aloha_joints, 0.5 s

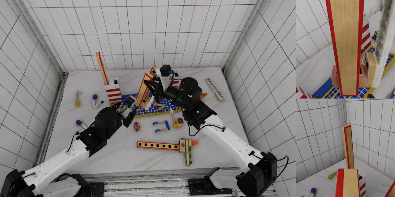R joints 33 77 69 6 -20 4, 348 -17 386, 61 79 -4, 78 -61 -9, 15. L joints -42 67 47 4 -10 13, 314 56 258, 81 -52 -29, -58 -77 -27, 45. Camera -99 -2 933, 55 -2 -83, -4 -100 0
[-0.734, 1.165, 0.815, 0.062, -0.169, 0.229, 0.48, 0.568, 1.346, 1.213, 0.104, -0.344, 0.078, 0.16]

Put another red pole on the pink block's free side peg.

[-0.733, 1.174, 0.822, 0.037, -0.168, 0.233, 0.47, 0.569, 1.307, 1.211, 0.128, -0.347, 0.064, 0.00]
